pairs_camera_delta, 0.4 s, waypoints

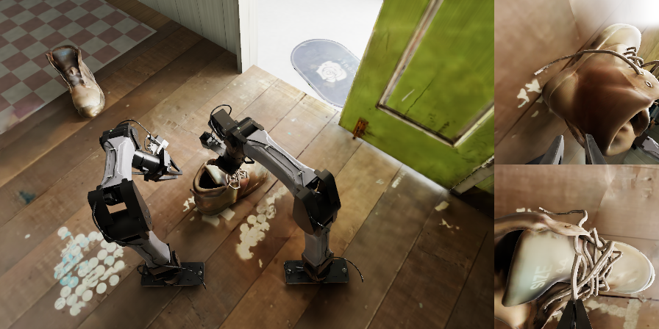R -59 5 940, -21 34 92, 55 -73 40, 3. L -232 30 957, 62 32 72, 76 -46 -45, 22. Camera 1008, -3 -51 -86

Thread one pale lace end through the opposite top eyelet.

R: position x=+3 y=+2 z=-6 rotation rx=+0.4 ry=+0.7 rz=-3.7 grip=-3 | L: position x=+0 y=+0 z=+0 grip=+1
